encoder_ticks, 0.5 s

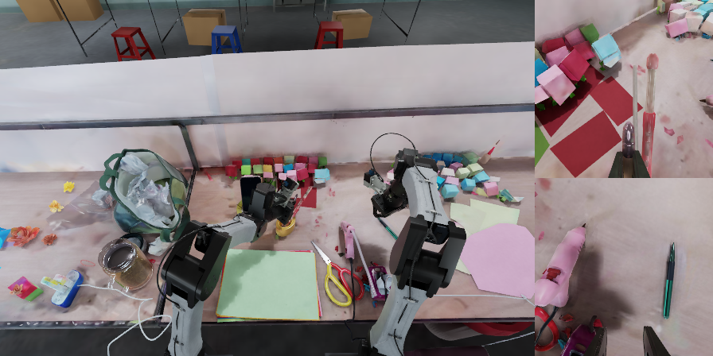R joints -18 117 108 -75 -7 -43, 403 -342 145, 14 7 -99, 42 -91 -1, 30. L joints -27 116 69 19 18 9, 472 -64 117, 62 -65 -45, -72 -69 0, 8. Camera -78 12 860, 67 1 -74, -1 -100 -2
1844,3378,3278,1197,1973,1562,30,1745,3368,2834,2265,2248,2148,8

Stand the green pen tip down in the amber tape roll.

1844,3378,3278,1197,1973,1562,30,1745,3368,2834,2265,2248,2148,30
